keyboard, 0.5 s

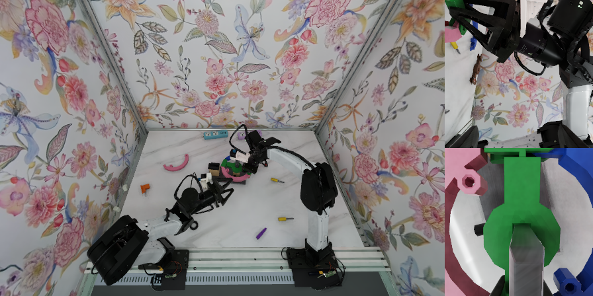R 118 796 512, -32 94 13, 35 -1 94, 24. L 35 694 365, 86 -1 51, -10 -98 15, 68. Camera 892, 0 77 63, 100 0 0

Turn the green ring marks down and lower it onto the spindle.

R> f6 x23 L> x1
